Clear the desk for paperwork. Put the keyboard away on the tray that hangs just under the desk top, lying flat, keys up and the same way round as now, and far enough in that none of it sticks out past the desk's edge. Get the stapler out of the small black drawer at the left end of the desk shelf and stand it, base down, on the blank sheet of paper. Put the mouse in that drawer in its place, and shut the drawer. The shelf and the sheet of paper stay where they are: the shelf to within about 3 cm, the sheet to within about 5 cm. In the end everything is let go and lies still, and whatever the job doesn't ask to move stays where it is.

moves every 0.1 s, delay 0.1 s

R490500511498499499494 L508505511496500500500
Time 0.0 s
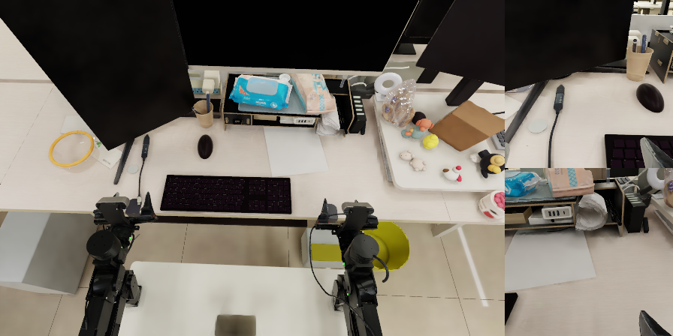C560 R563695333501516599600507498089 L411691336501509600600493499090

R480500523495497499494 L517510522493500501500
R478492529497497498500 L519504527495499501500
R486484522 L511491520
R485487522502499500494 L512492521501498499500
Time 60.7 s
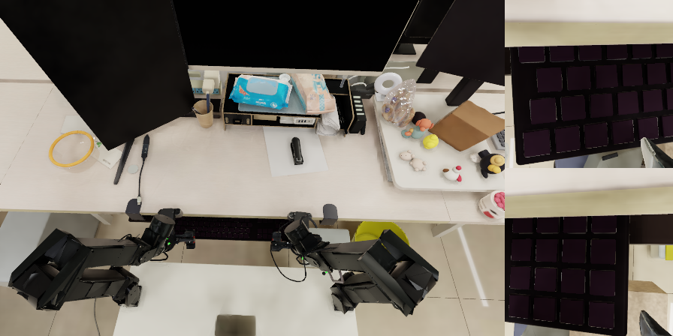C560 R529745319481586547598522500090 L436745321522587545597479494090

hold
R494500499 L505500500
R488500498 L509500500
R481496500500497504500 L515496501501501495500
R477493501499495509500 L520492502501503491500
R468488501499493514500 L528488503500507487500
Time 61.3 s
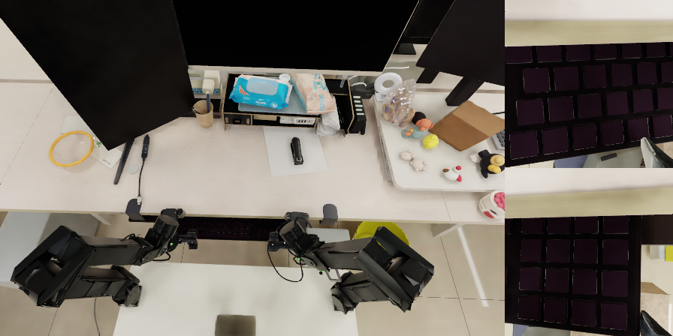C560 R527745319482586547598520500090 L438745321522587545598479493090

R459484501499491518500 L536485503500510483500
R459478502500491518500 L536479504502509483500
R460473503501491518500 L537473506503509483500
R460476513507491517500 L537476516509510483500
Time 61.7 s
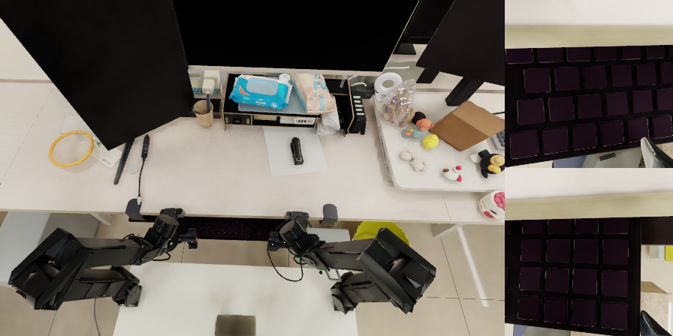C560 R527744319482587547598520499090 L438744321522587545598479494090

R460480523513491517500 L537481525515510484500
R459481531519491517500 L538481533520511484500
R458479532520490518500 L537480534521511484500
R458477525516490518500 L537478526517512484500
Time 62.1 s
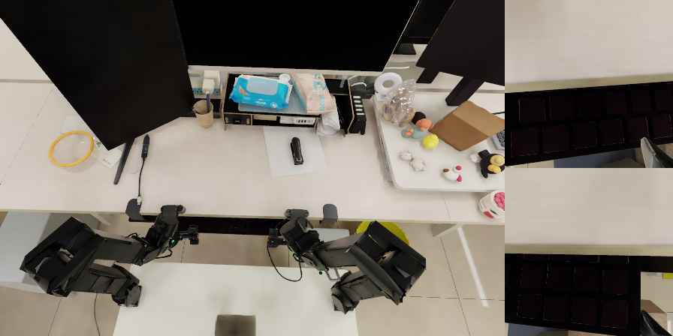C560 R528745324484581556598519502090 L439744327522580555598480491090

R457477522514489518500 L537478521515513484500
R458479519513488517500 L538481519514514485500
R458479518513487517500 L538482517514514486500
R458479516512487516500 L538480516513514486500
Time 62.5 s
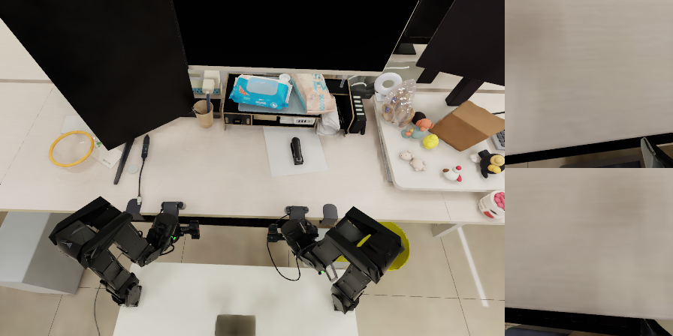C560 R528745331484573567598518504090 L439744334522572565598481489090

R457478512509487516500 L538480511510514485500
R458480510509487516500 L538481510510515486500
R458482510509486516500 L538484509510515487500
R457482511510486515500 L538484509511515487500
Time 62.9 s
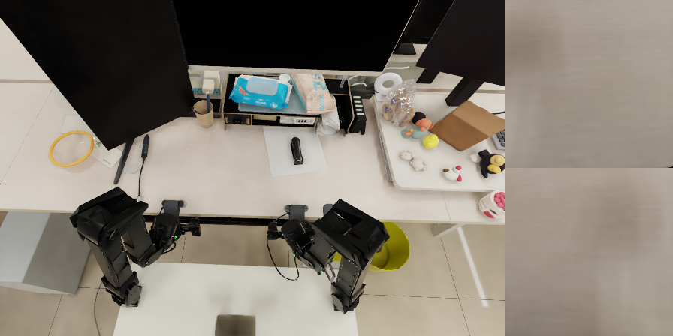C560 R528745334485568572599516505090 L439744337521567571598483487090

R457481509509486515500 L538483508509515487500
R457482507507486516500 L538484506508515487500
R457482505505486516500 L538484504506515487500
R457481503504485516500 L538484502505515487500
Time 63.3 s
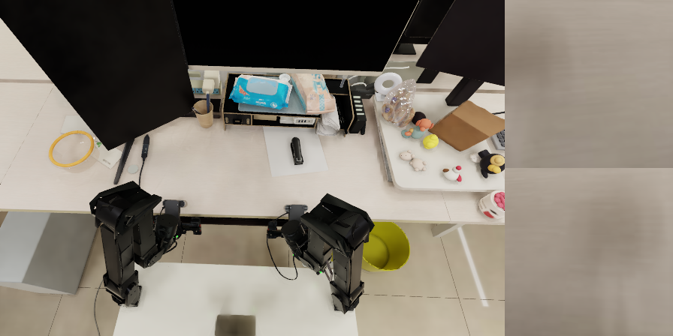C560 R528745336486564575599515505090 L439745340521563575598484486090

R457481502504485516500 L538484501504515487500
R457482502504485516500 L538484501504515487500
R457481502504485516500 L537484500504516487500
R457482502503485516500 L537484500504516487500
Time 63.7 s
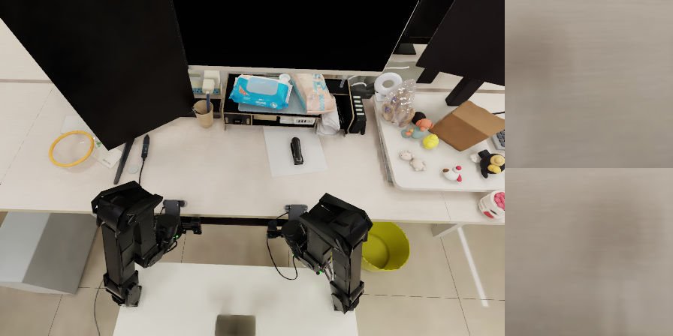C560 R528745337486564576599515505090 L439744340521563575598484487090

R457482502503485516500 L538484500504516487500
R457482502503485516500 L538484500504516487500
R467487501502489512500 L528489499503512490500
R478492501502492508500 L518494499502508494500
R488496500501496505500 L509498498501504497500
R497499500501499501500 L500501497500500500500
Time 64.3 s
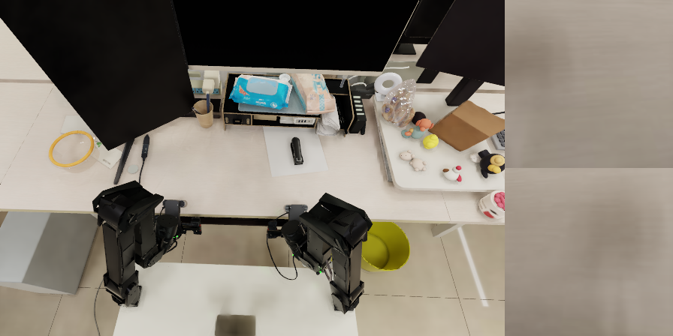C560 R528745337486564576599515505090 L439745340521563575598484486090

R502497498499498501500 L494499496498501500500
R507494496497498502500 L489495495496501499500
R505492483490498502500 L491494482489501499500
R503494469483499501500 L495494470483500500500
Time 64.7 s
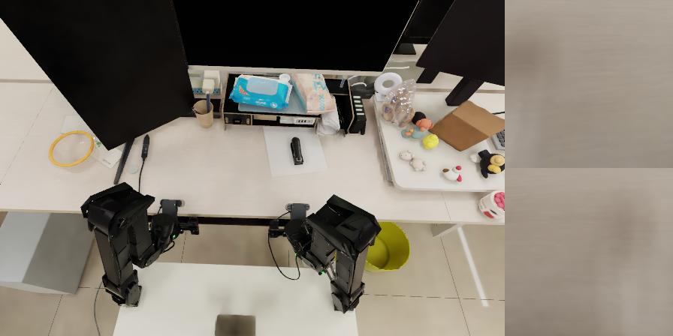C560 R529743336484564575598517506090 L437742338522565573597482486090

R503497461479500501500 L496497462479499500500
R505501457476501500500 L495501457475498500500
R505488464482500499500 L495490461480499501500
R504474471489500498500 L495476468487499501500
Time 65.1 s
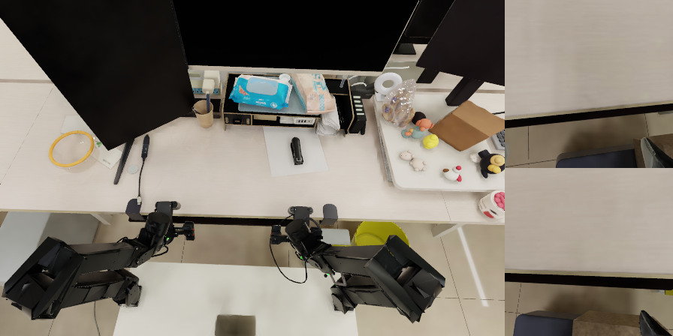C560 R529738325481578560598522502090 L436737328523577559597479490090

R504467474493500498500 L495469472492500502500
R506466475494500497500 L495468473492500502500
R507482484495501497500 L494483482494499503500
R506497492496501497500 L494498490496498502500
